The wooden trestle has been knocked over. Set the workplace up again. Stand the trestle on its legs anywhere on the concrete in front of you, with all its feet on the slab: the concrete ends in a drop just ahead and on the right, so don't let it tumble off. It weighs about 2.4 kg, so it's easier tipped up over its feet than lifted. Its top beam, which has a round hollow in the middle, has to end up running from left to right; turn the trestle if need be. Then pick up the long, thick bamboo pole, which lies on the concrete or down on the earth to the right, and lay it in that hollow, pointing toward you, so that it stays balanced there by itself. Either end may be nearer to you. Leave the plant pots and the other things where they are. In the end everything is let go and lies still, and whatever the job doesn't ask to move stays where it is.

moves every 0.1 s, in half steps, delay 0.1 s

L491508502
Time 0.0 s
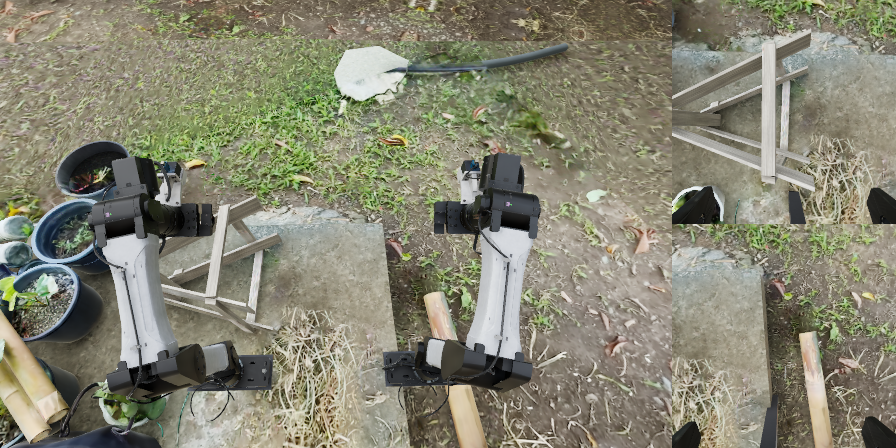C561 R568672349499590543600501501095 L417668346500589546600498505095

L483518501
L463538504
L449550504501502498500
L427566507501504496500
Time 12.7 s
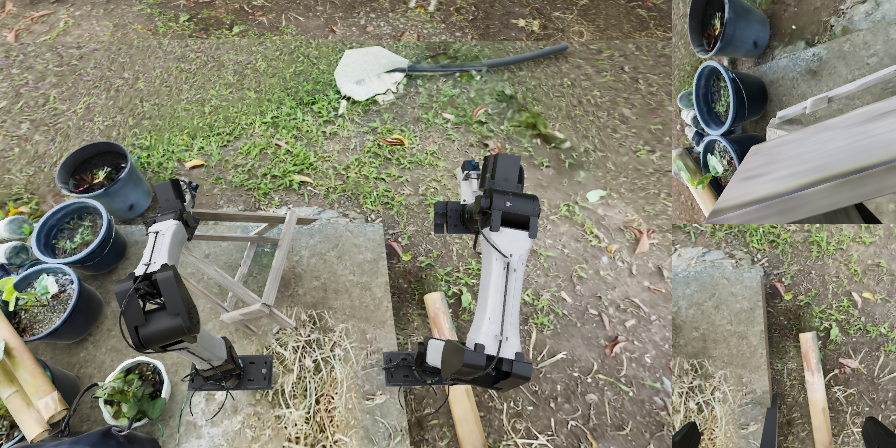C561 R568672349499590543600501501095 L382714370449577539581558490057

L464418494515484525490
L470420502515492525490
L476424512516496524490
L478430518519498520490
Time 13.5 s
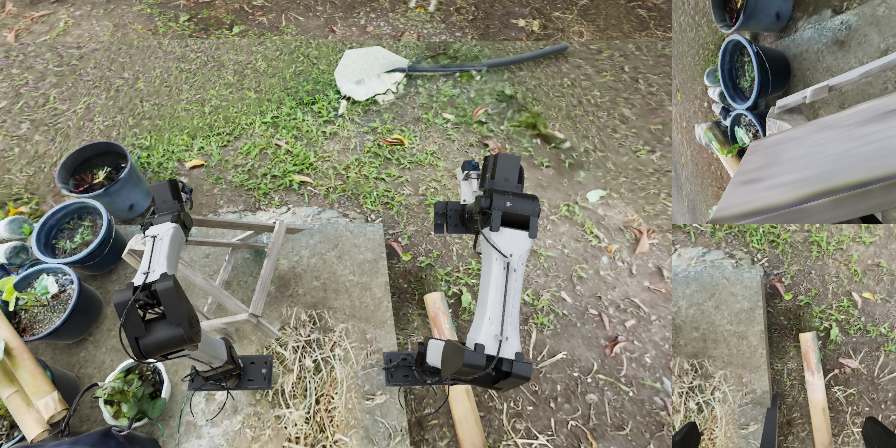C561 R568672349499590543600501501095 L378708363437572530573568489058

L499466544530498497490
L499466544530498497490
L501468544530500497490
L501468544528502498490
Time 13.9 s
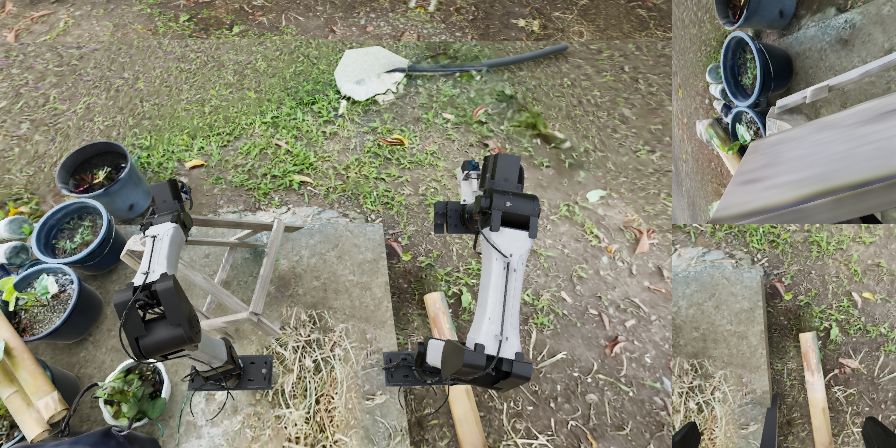C561 R568672349499590543600501501095 L378707363436571529573568492058

L500470542525502499490
L501472538523504499490
L501480532519504499490
L501484525515504500490
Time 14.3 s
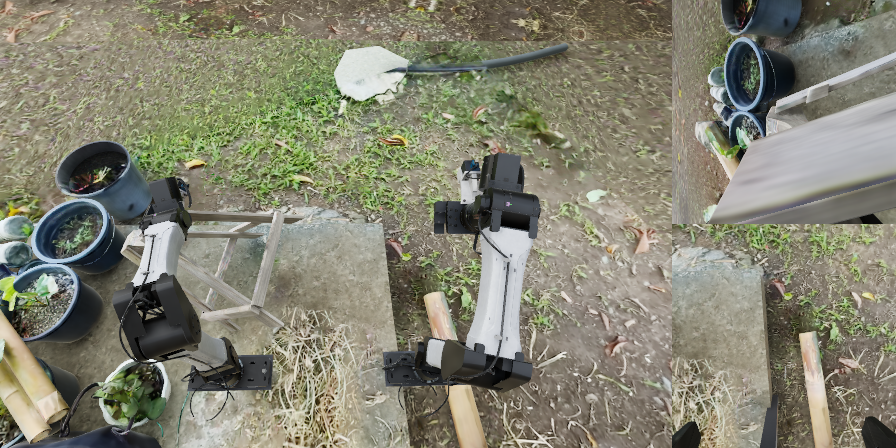C561 R568672349499590543600501501095 L378705365437570533574568496058

L498486520512502502490
L497486518511502503490
L495484515511500503490
L494484515511500503490
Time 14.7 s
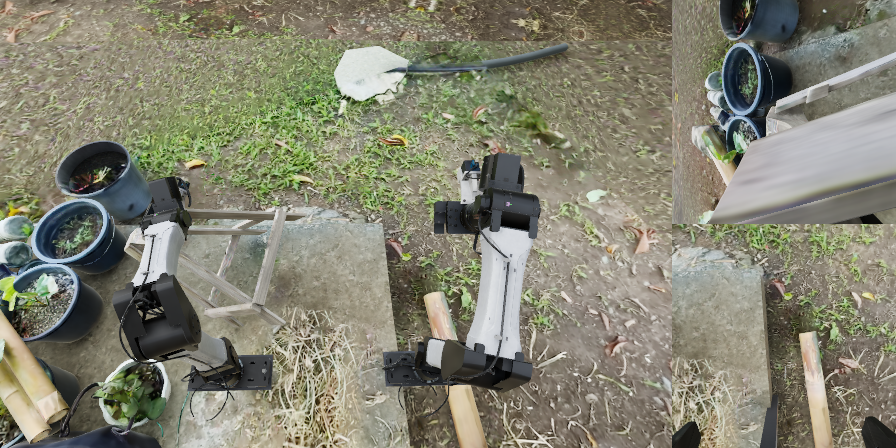C561 R568672349499590543600501501095 L378706366438571534574567496057

L494486515511500503490
L495484515511500503490
L495486517511500503490
L495486517511500503490
L495484517511500503490
L495484517511500503490
L495484515509498505490
L495482515507496504490
L498484512501492504490
L501484511496486505490
L503494509491482508490
L500510506487480509490
L497536503483476507490
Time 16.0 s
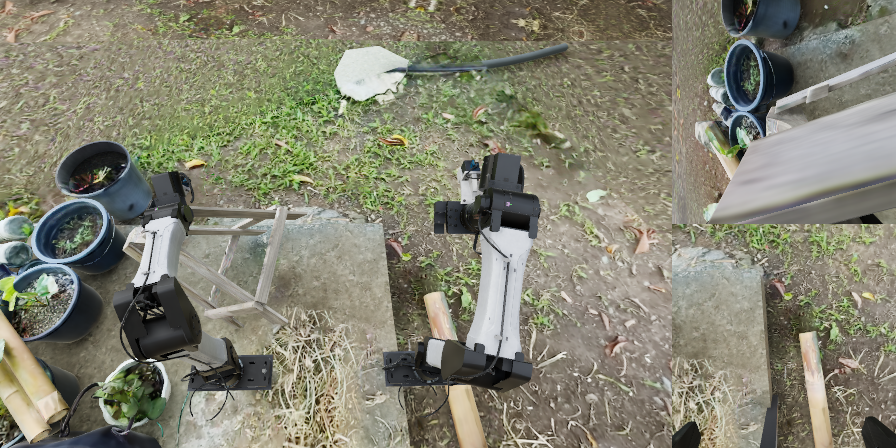C561 R568672349499590543600501501095 L381701366436571531574568497058

L492558498477476508490
L489572486472478510490
L488578476466482511490
L497570461459486517490
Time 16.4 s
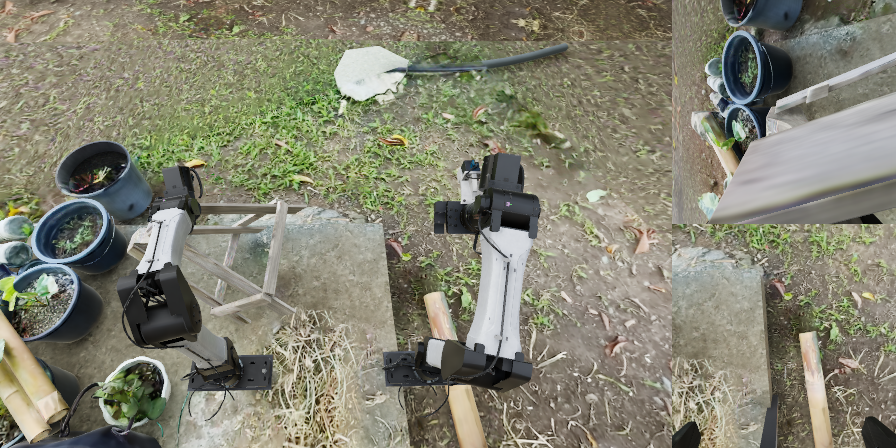C561 R568672349499590543600501501095 L382706368435572525574567501058

L504564451456490522490
L524552440449494531490
L539550432444496540490
L556546425440498549490
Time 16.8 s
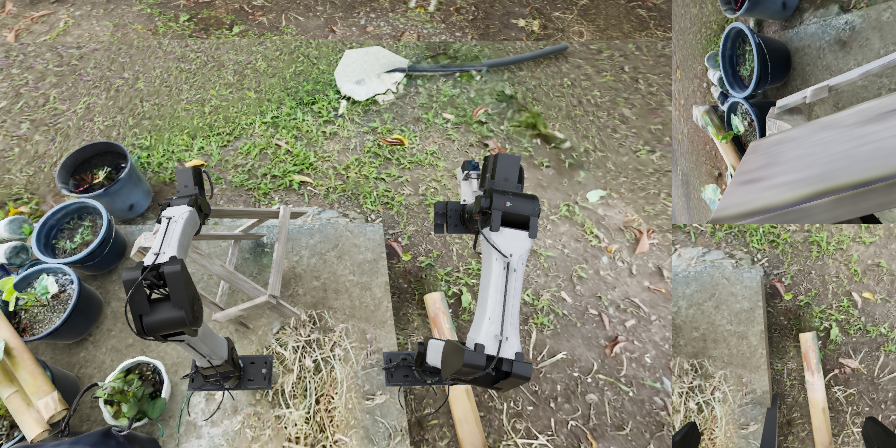C561 R568672349499590543600501501095 L388707368431569522571571499058

L562546418435498556490
L538552415435496551490
L533546416433498557490
L535540419429500564490
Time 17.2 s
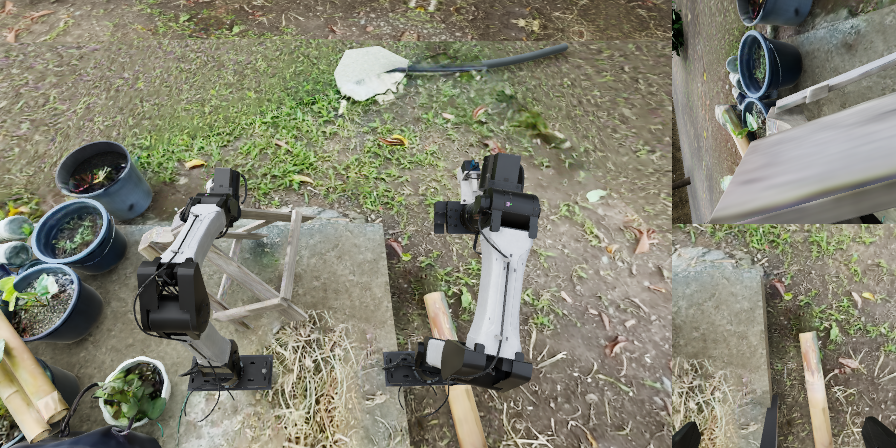C561 R568672349499590543600501501095 L400705368425562523563578499057

L527536423428502566490
L533530433426508572490
L532528434426512574490
L523526436426514574490
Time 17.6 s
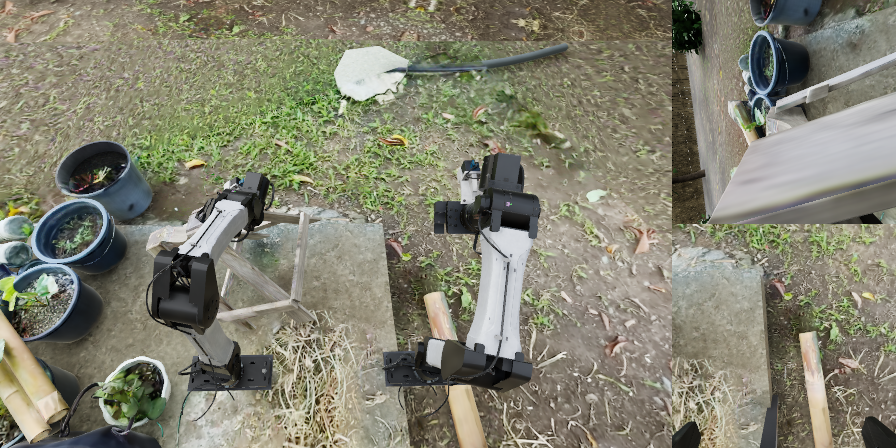C561 R568672349499590543600501501095 L413704367419554523555583500057

L530528440430520573514
L535530446433524572509
L526528449434524568508
L500500500500500500500
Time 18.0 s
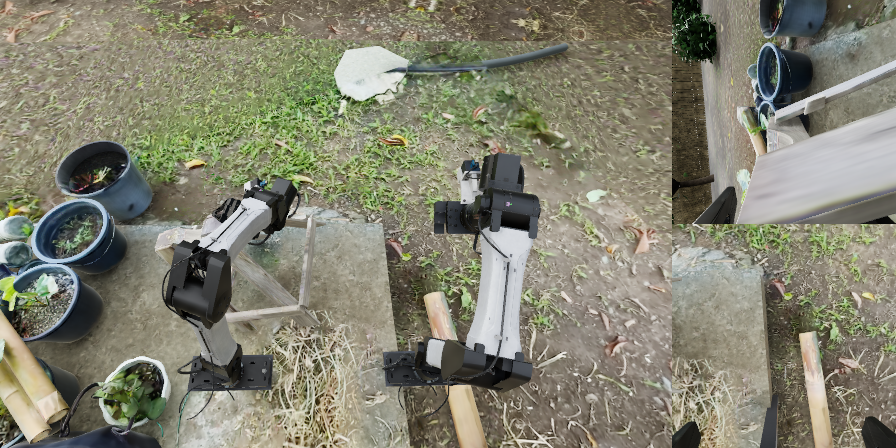C561 R568672349499590543600501501095 L425702370422554532558581508068

L500500500500500500500
L490502499
L478500483484500520500
L469512466471502535500
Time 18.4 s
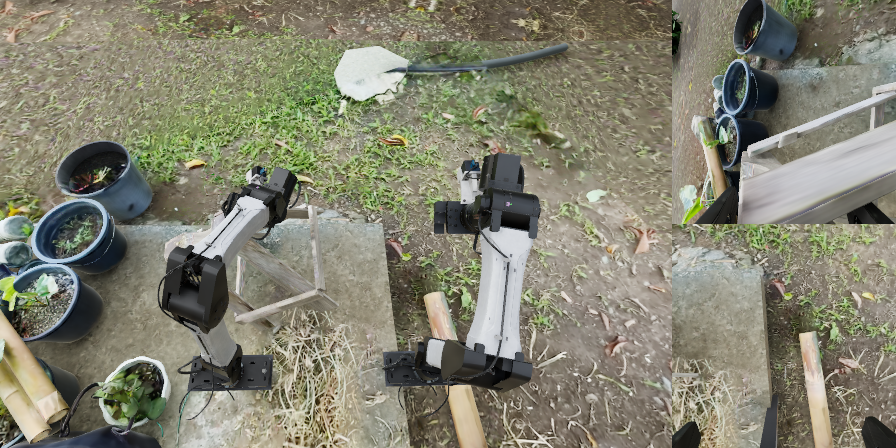C561 R568672349499590543600501501095 L430700374432562540572567518067

L450524458463500545500
L439566438442500556500
L447650417407502554500
L454690417391504551500
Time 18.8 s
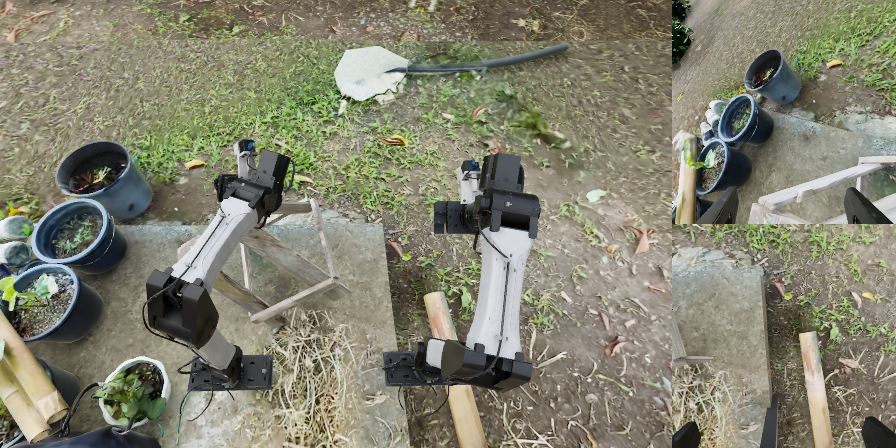C561 R568672349499590543600501501095 L429678380432547556572554543067

L459698415385504549500
L459700415385504549500
L461702413383506549500
L463696414386506547500
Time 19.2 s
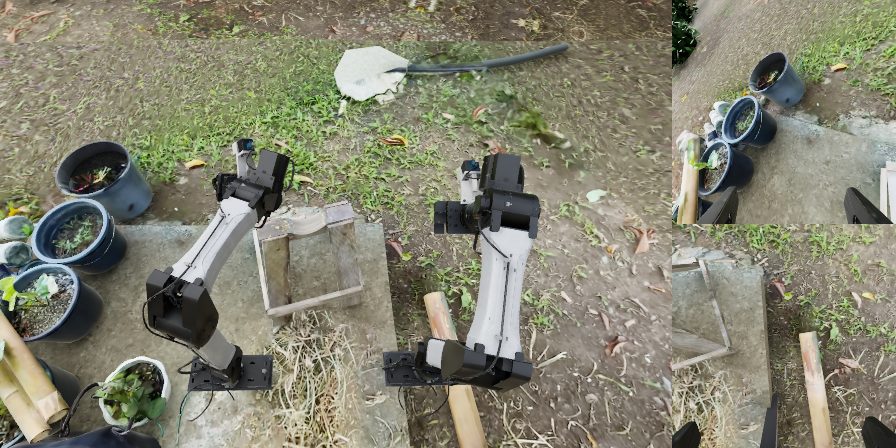C561 R568672349499590543600501501095 L428681380430546554570558542067

L466678417394504541500
L470644424409502533500
L474608432427502526500
L477578437441500522500
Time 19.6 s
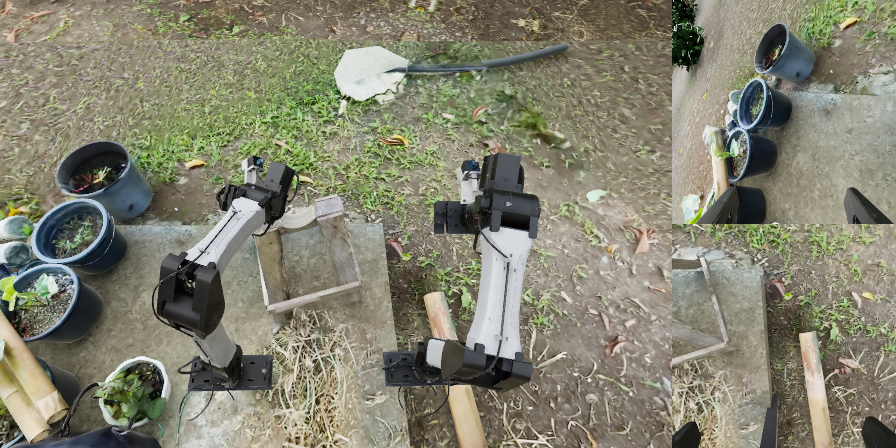C561 R568672349499590543600501501095 L427694377426551544564572525067

L481552446454500515500
L485530458465500512500
L488516465474500509500
L490510470479500506500
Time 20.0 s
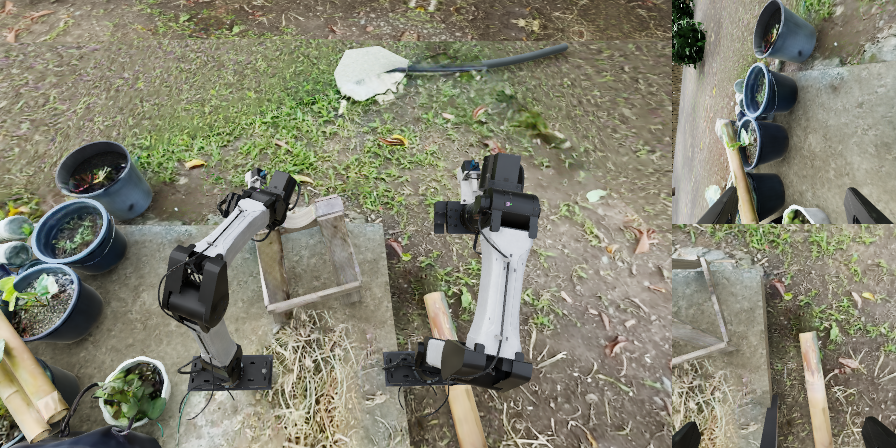C561 R568672349499590543600501501095 L425701373423552536560579513067

L493506475484500506500
L495504482489500503500
L497502489493500502500
L498502493
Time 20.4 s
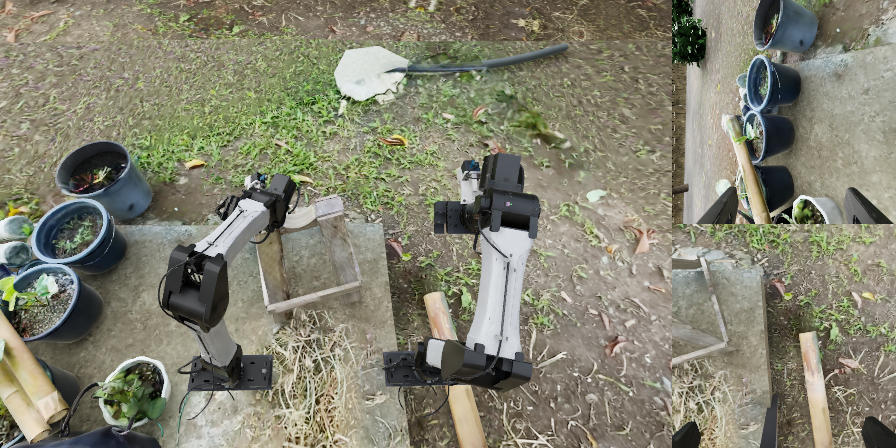C561 R568672349499590543600501501095 L424702370422553533558581508067

hold
hold
hold
L501498502
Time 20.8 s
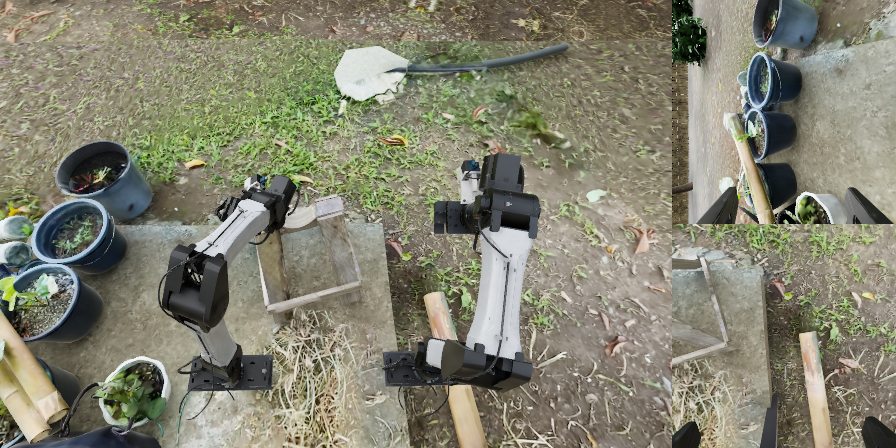C561 R568672349499590543600501501095 L424702370422553532558581507067

L506486502499504496500
L512476502497510491500
L525452499489522482512
L540430499485532473512
L561418506478548460515
L581424509472560454509
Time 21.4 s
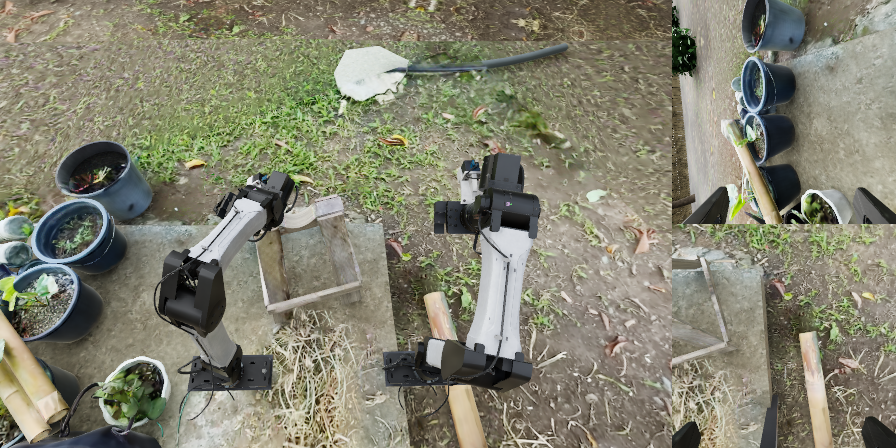C561 R568672349499590543600501501095 L427696370430561536564577494081

L605458513460578451512
L621486513453590448508
L640528521449600447506
L652554529451604446500
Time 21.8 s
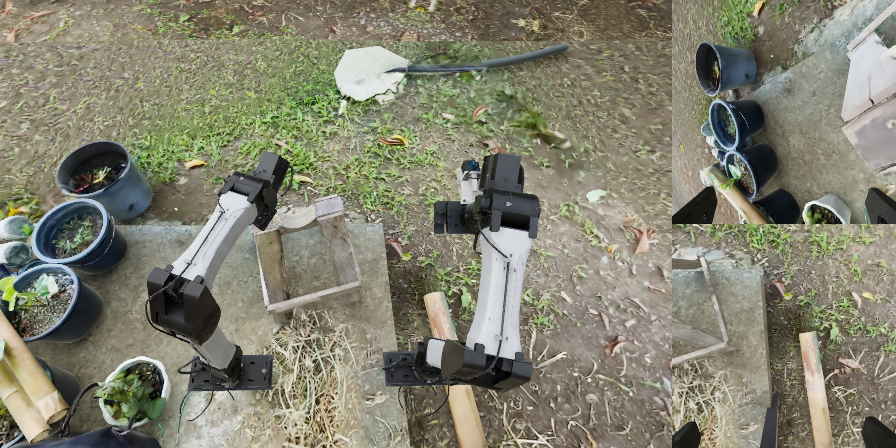C561 R568672349499590543600501501095 L438691372455579542570560461093

L654582538452602450500
L653594539458598452500
L638572541470586453500
L622550539480574454500
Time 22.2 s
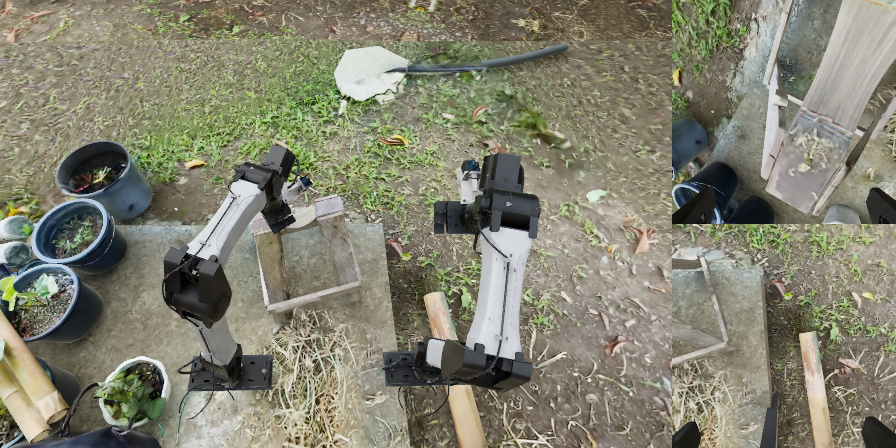C561 R568672349499590543600501501095 L458708377491596526549526417094

L599522534491556462500
L579508528495544467500
L557496519499530475500
L544490515502520480500
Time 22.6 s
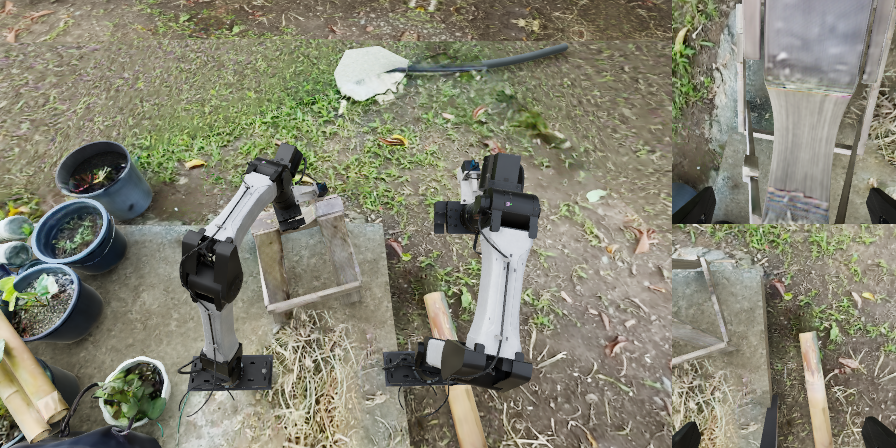C561 R568672349499590543600501501095 L467713380507598519532515407094

L534486510503512482500
L530486511503508484500
L528486512505506485500
L526486512504506487500
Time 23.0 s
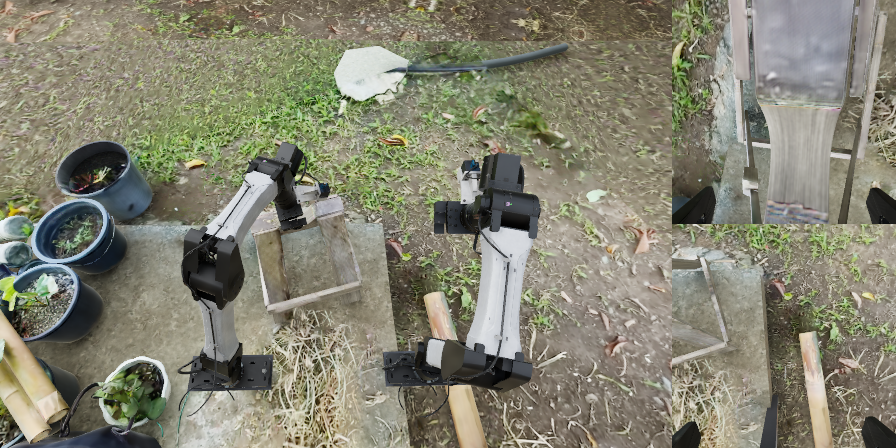C561 R568672349499590543600501501095 L469713380510598518530514406094

L522490511503504489500
L516492509502504492500
L509498505
L504502501
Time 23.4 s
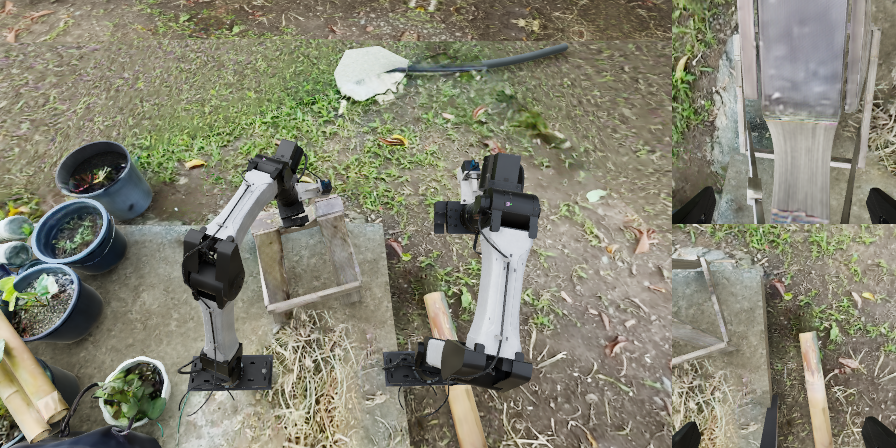C561 R568672349499590543600501501095 L471711381515597519529514405094

hold
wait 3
L499526496492500500500
L500550494486500498500
L500548494486500498500
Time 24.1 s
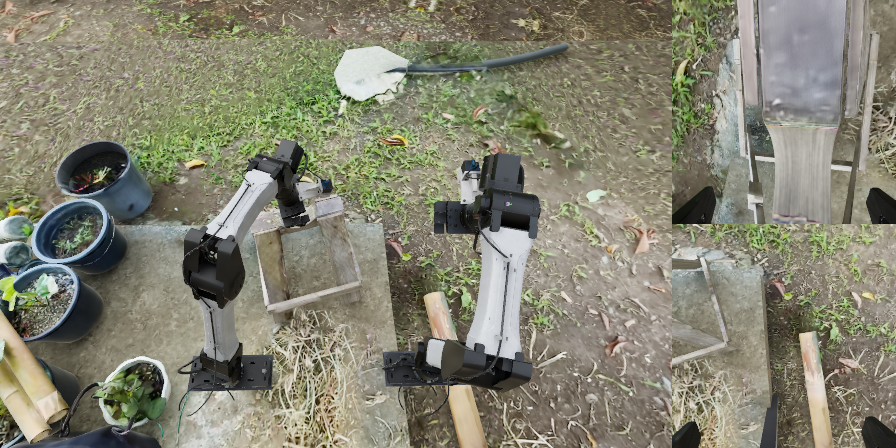C561 R568672349499590543600501501095 L472713382516597517528512405094

L496554493484498497500
L496548493487498496500
L496546493489500497500
L497538491490500497500
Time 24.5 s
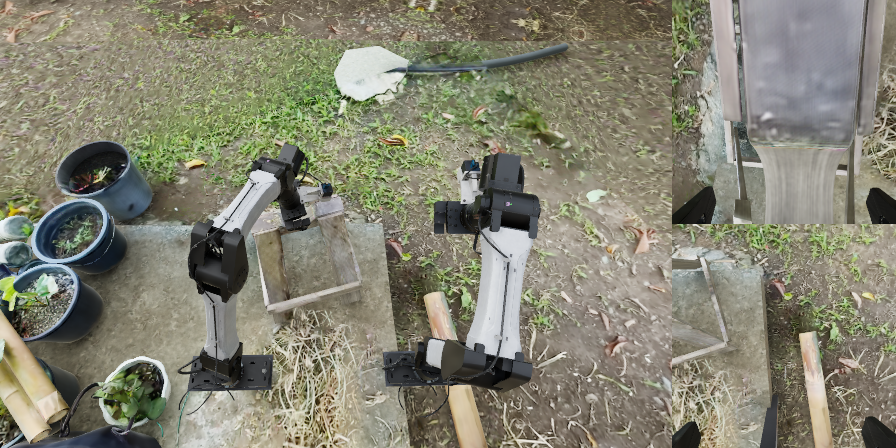C561 R568672349499590543600501501095 L472720382517598512529507404094

L498534491490500497500
L498528493490500497500
L496530493490500499500
L496530493492500500500
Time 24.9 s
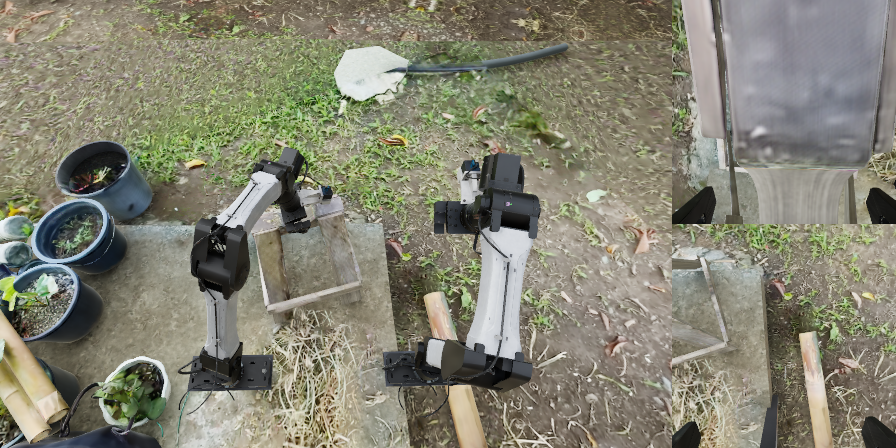C561 R568672349499590543600501501095 L472725382519598509529503404094

L496522493494500500500
L496520493494500498500
L497524491492500498500
L495526490492498500500
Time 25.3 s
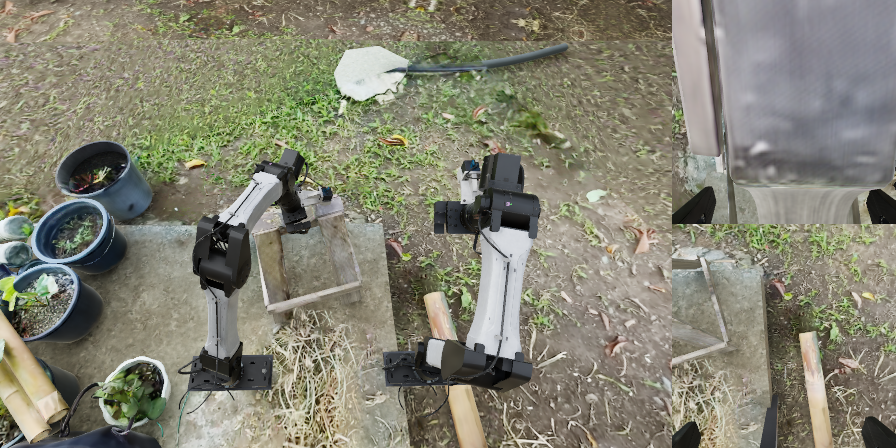C561 R568672349499590543600501501095 L472726382520598508528502404094

L495522488492498500500
L495516488494498500500
L495512488494500500460
L495510490494498500460
